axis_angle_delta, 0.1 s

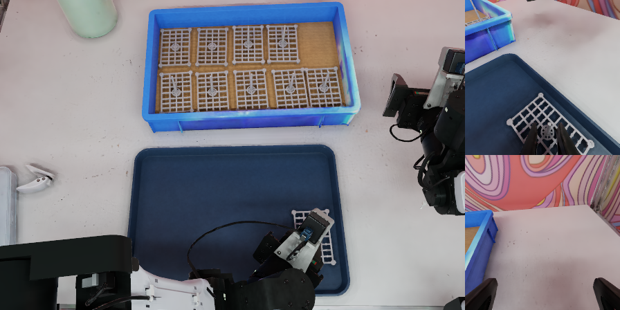R 418 -313 103, 95 -11 -30, -12 -99 -3, 96. L 159 -107 46, 68 -59 -44, -66 -75 -2, 22. Camera -2 1 725, 41 3 -91, 1 -100 -3

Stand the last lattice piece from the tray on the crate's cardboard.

right position: 0.0 0.0 0.0; rotation: -0.65 -0.47 -0.60 0.1
left position: 0.2 -0.8 0.7; rotation: -0.66 -0.34 -0.67 1.5; gripper: 0.0
